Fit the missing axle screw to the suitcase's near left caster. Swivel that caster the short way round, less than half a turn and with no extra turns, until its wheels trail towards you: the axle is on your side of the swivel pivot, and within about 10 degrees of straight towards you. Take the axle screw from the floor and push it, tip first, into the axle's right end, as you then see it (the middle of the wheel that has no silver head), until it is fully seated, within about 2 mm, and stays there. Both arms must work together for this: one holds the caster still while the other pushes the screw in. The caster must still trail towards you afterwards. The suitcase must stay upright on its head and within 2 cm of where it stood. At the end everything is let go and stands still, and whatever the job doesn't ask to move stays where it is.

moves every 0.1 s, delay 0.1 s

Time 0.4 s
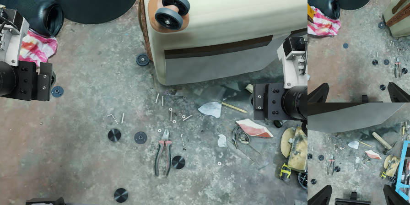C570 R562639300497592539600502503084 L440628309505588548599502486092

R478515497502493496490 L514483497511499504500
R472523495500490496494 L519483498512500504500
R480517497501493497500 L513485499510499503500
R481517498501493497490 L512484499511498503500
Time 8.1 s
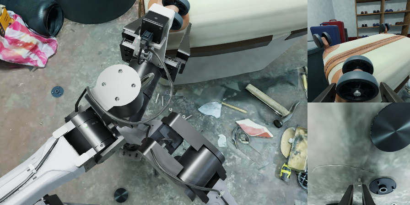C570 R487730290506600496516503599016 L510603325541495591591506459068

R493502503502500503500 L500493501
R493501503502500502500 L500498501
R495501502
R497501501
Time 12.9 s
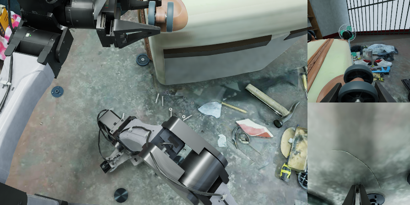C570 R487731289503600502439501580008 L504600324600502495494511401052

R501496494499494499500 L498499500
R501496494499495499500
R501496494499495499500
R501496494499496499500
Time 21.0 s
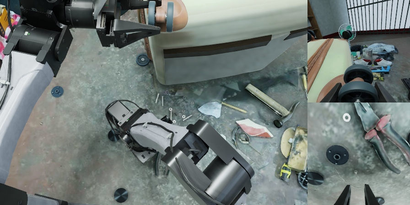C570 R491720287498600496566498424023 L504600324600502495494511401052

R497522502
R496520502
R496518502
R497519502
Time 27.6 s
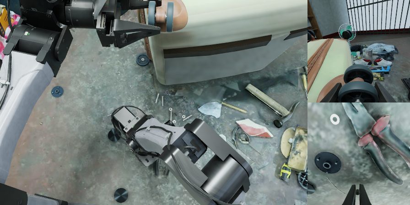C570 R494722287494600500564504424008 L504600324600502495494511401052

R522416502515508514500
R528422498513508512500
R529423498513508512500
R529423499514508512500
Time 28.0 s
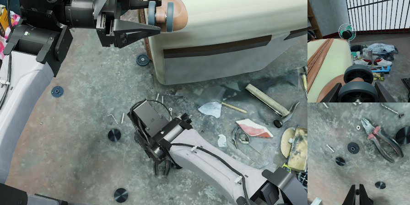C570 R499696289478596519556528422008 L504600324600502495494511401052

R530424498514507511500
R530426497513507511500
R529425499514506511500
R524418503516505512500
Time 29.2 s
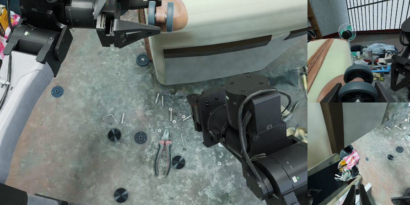C570 R521631299462565566519575436008 L504600324600502495494511401052

R502406535536506513500
R497416542533506511500
R496425545530506510500
R499432538527506509500
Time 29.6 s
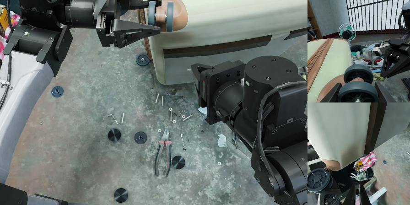C570 R520616310461549578511587451008 L504600324600502495494511401052

R502436528525506508500
R505442515521505507500
R506446506519504507500
R507451502517504506500
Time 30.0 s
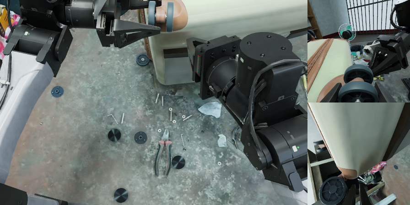C570 R518611319461540583507591459008 L504600324600502495494511401052

R507456500515503505500
R507457499515503505500
R507458499514503505500
R506461498513503504500
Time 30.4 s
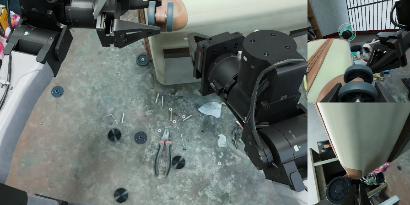C570 R519608320462537585506592462008 L504600324600502495494511401052

R505469496510502503500
R503479496507501502500
R501491497504500501500
hold
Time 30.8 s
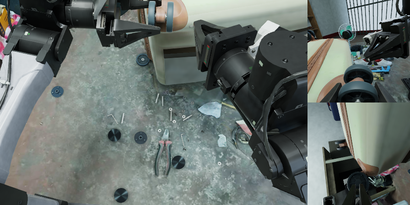C570 R520599319462526589502596472008 L504600324600502495494511401052

R499504500
R499506500
R499506500
R499507500
R499506500
R499506500
R499506500
R499506500
R499505500
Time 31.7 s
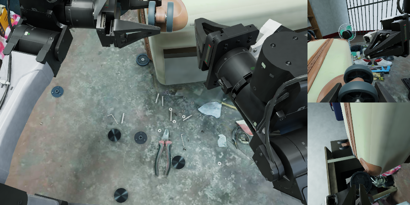C570 R520598319462525589502596474008 L504600324600502495494511401052

R500503500
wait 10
R497504505
R496506510
R495507513
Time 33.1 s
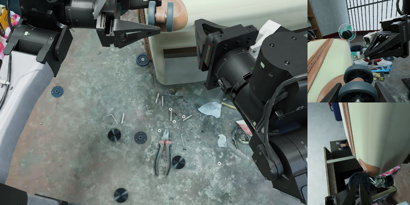C570 R520599319463526589502596473008 L504600324600502495494511401052

R493507516
R493506516
R493503516
R493500514
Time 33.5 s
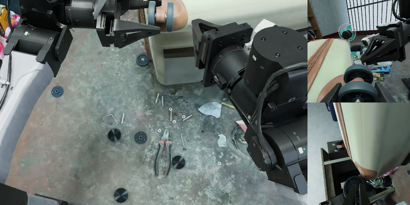C570 R519602322463529588503595470008 L504600324600502495494511401052

R490498512
R488498510
R491497509
R492497508
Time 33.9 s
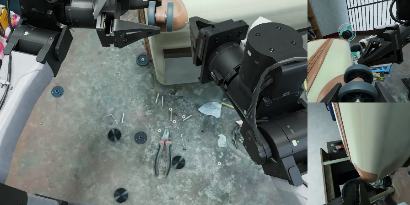C570 R518603323462528588503595470008 L504600324600502495494511401052

R495497508
R496497508
R496497508
R496497508
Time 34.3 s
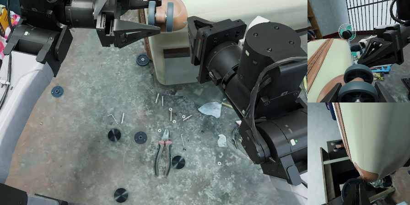C570 R518602324462528588503596471008 L504600324600502494494511401052

R496498506
R498497504
R500496501
R501498501
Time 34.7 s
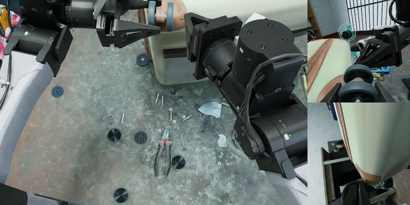C570 R516602325463527589503596472008 L504600324600502494494511401052

hold
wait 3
R499500500
R497500500
R496500499
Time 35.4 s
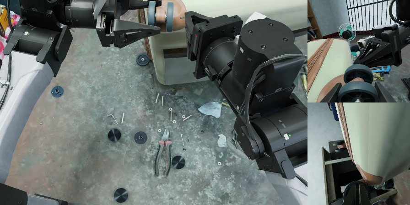C570 R516602326463526589502596473008 L504600324600502494494511401052

R495500499
R495499499
R494499500
R493498500
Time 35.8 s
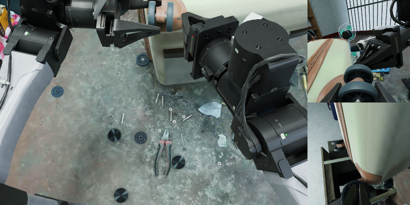C570 R515602326463527589503596472008 L504600324600502494494511401052

R492497500
R491496499
R490494499
R489492498
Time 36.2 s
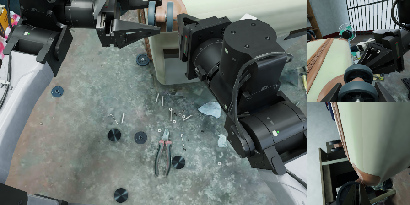C570 R514604326464528589504596471008 L504600324600502494494511401052

R487492498
R486492498501498502500
R484492498501497503500
R485492498501496503500
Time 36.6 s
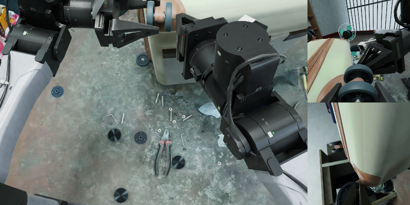C570 R513604326468528590503596472008 L504600324600502494494511401052

R486493497501496503500 L502499500
R486493497501495503500 L503499500
R486493497501494502500 L502499500
R486493497501494502500 L502499500
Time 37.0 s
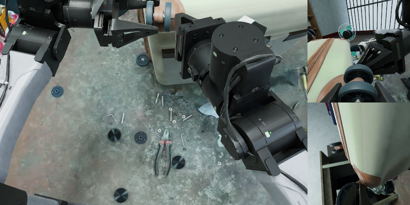C570 R513604326469528591503596472008 L503600324600502494494511401052

R486493497501494502500 L502499500
R486493496501494502500 L502499500
R486493496501494503500 L502499499
R487493495501493503500 L502499499
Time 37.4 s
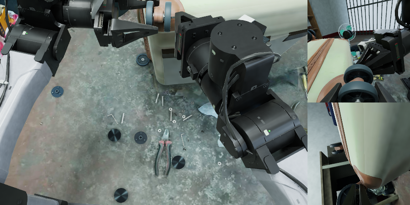C570 R513604327470528591503596471008 L503600324600502494494511401052

R487493495501493503500 L502499499
R487493495501493502500 L502499499
R487493495501493502500 L502499499
R487494495501493503500 L502499499
R487494495501493503500 L502499499
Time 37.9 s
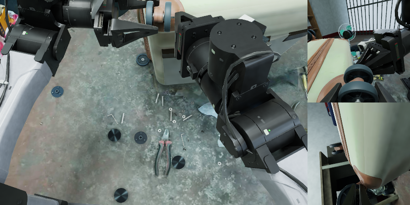C570 R513604327470528591503596471008 L503600324600502494494511401052

R487493495501493503500
R491496497501493503500
R496498499501493502500
R500498499501493502500
R504498498502494502500
R507497497502495502500
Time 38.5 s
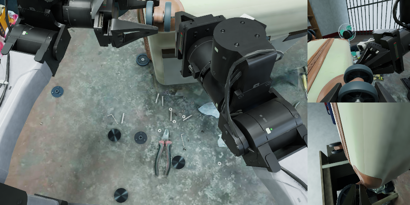C570 R513604327467529590502596470008 L503600324600502494494511401052

R511497497502497501500
R511496496502498500500
R513495494
R515493493503501499500
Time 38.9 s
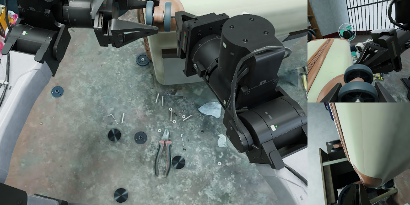C570 R513604327463529588501595470008 L503600324600502494494511401052

R515492492503501499500
R514492492503502498500
R513492492503502498500
R511492492503503498500
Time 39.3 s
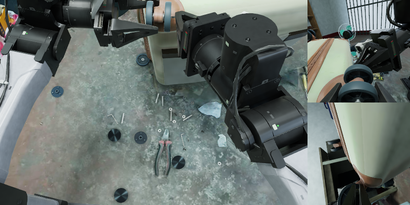C570 R513604327461529588501595469008 L503600324600502494494511401052

R510492492503503498500
R509492492503503498500
R509492492503503498500
R509492493503503498500
R509492493503502499500
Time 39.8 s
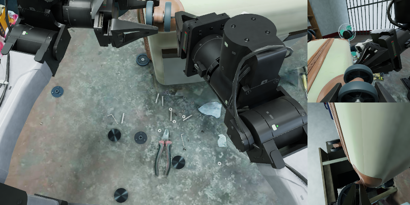C570 R513604327462529588501595469008 L503600324600502494494511401052

R509492492503502499500
R509492492503502499500
R509492493503502499500
R509492493503502499500
R508493495503502499500
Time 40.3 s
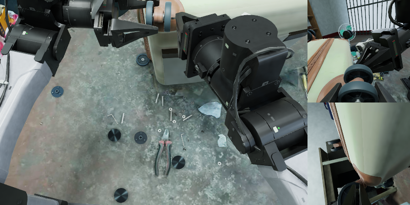C570 R513604326462529588501595470008 L503600324600502494494511401052

R506495498503502499500
R504501502
R503509506498502498500
R503513506497502498500
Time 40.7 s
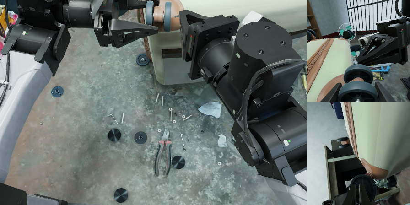C570 R514599324461523589501597475008 L503600324600502494494511401052

R502513506496502498500
R502512506497502498500
R503509505497502499500
R503507504498502499500
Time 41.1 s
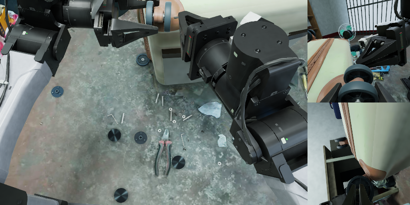C570 R514600324462525589501597474008 L503600324600502494494511401052

R502505502
R502504501
R502503501
R501502501
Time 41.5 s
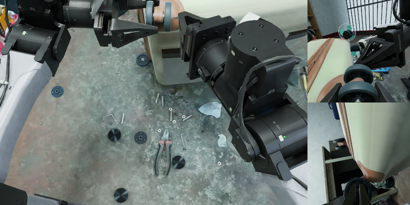C570 R514601325462526589502596473008 L503600324600502494494511401052

hold
hold
hold
hold
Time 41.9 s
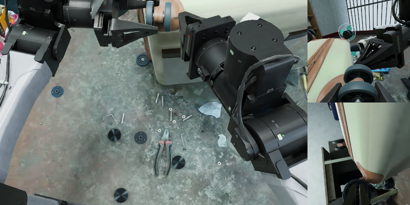C570 R514602325463526589502596473008 L503600324600502494494511401052

hold
R499500499
R498500499
R497500500
R497500500
R495500500
R493499499
R491499499
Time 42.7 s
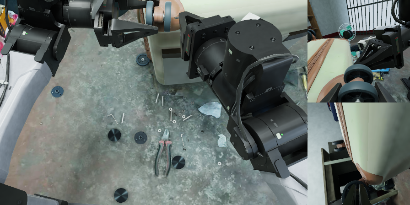C570 R514602326464527589502596472008 L503600324600502494494511401052

R489498499
R488497499
R485497499
R482497499500497502500
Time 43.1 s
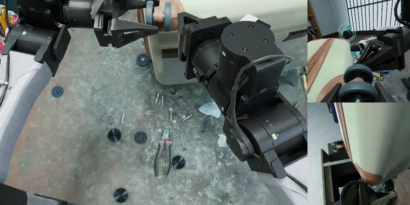C570 R513603326467527590503596472008 L503600324600502494494511401052

R480494498500496503500
R484491497501496504500
R484491497501495504500
R484491496501494504500
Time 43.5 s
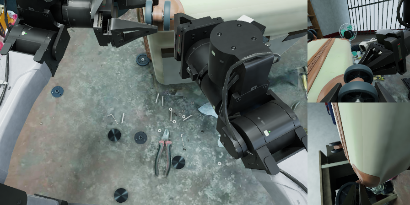C570 R512604327469528591504596471008 L503600324600502495495511401052

R484491496501494504500
R485491496501494504500
R484491496501494504500
R485491495501494503500
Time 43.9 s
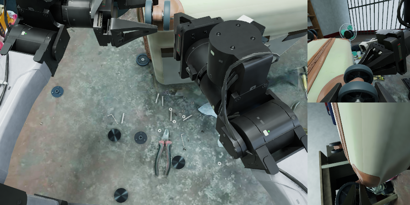C570 R512604327469529591503596471008 L503600324600502496496511401052

R486491495502494503500 L502500498
R487491494502494503500 L503500497
R488491494502494503500 L503500497
R488491494502494503500 L503500497
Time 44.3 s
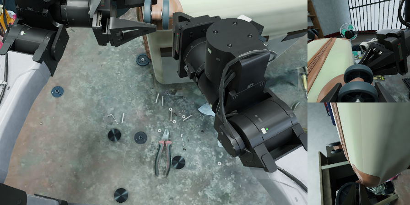C570 R512604327470529591503595470008 L502600325600502496496511401052

R488491494502494502500 L503500497
R488491494502493502500 L503500497
R488491494502493502500 L503500497
R488491494503493502500 L503500497
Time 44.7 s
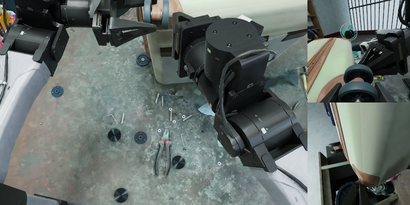C570 R512604327470529591502595470008 L502600325600502496496511401052

R488491494503493502500 L503500497
R489492494503493502500 L503500497
R489491494503494503500 L503500497
R488492494503493502500 L503500497
R492494498503493502500 L503500497
R495498501503493502500 L503500497
R499497500503493502500 L503500497
R504497500503494502500 L503500497
R507496500503495502500 L503500497
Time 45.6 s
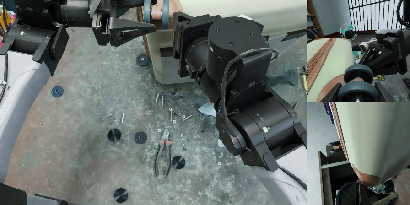C570 R512604327468530590502595469008 L502600325600502497496511401052

R511495499503496501500 L503500497
R511495499504498500500 L503500497
R513493498504500499500 L503500496
R515490498504501499500 L503500496
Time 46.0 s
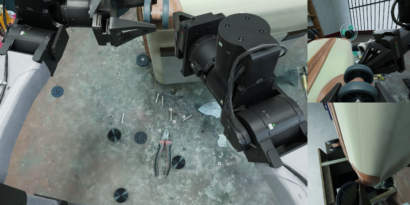C570 R512604327463530588501595469008 L502600325600502497496511401052

R515490498504502499500 L503500497
R514489498504502499500 L503500497
R513489498504503499500 L503500497
R511489498504503499500 L503500497
